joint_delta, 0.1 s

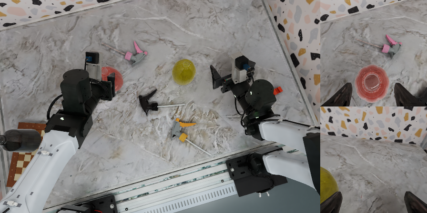R joints 1 86 11 59 -3 -5, 357 -286 96, 96 8 -27, 10 -99 6, 92. L joints -23 95 57 -2 0 0, 417 118 130, 70 -31 -64, -41 -91 0, 60. Camera 155 0 764, 17 -4 -98, -27 -96 0

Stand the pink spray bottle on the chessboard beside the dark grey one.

L502528522518500496500
